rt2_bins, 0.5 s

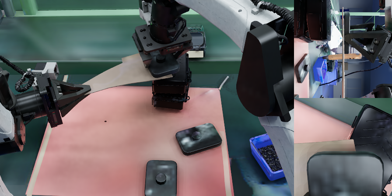R 408 19 157, 25 10 -96, 38 -92 0, 63. L 322 175 143, 39 -92 -1, 2 0 100, 2. Camera -249 1 704, 70 5 -71, 4 -100 -4

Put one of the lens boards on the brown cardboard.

0 128 128 129 128 129 128 17 128 128 128 128 128 128 255
